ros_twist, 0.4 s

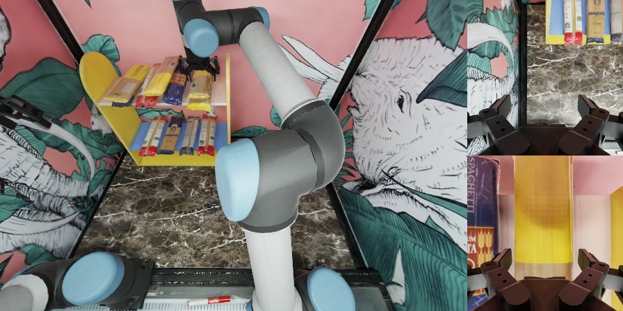R 644 105 441, 28 3 -96, 7 -100 -1, 84. L 290 486 486, 26 1 -97, 6 -100 0, 85. Camera -27 -59 798, 63 3 -77, 6 -100 1

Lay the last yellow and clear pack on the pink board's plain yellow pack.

right_twist: {linear: {x: -0.022, y: -0.002, z: 0.048}, angular: {x: -0.02, y: 0.01, z: 0.00}}
right_gripper: {position: 0.085}
left_twist: {linear: {x: 0.000, y: 0.000, z: 0.000}, angular: {x: 0.00, y: 0.00, z: 0.00}}
left_gripper: {position: 0.085}
